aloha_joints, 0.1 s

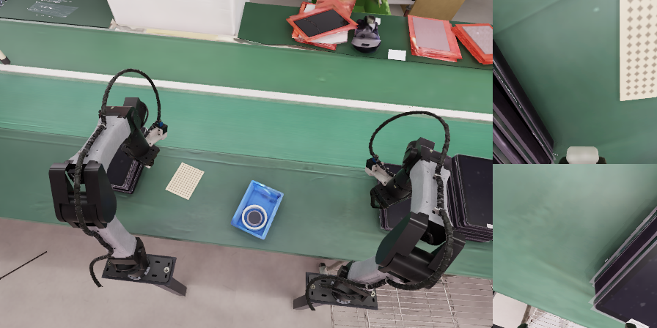R joints -22 90 74 -74 0 -51, 250 -410 135, 0 0 -100, 49 -87 0, 59. L joints 6 98 78 -68 1 30, 313 338 116, 4 -1 -100, -41 -91 0, 17. Camera -120 -15 931, 49 3 -87, 10 -99 2
[0.100, 1.704, 1.357, -1.189, 0.017, 0.525, 0.18, -0.387, 1.565, 1.285, -1.295, -0.004, -0.897, 0.63]

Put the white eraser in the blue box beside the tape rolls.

[-0.027, 1.656, 1.326, -1.175, -0.006, 0.382, 0.00, -0.387, 1.565, 1.285, -1.295, -0.004, -0.897, 0.62]
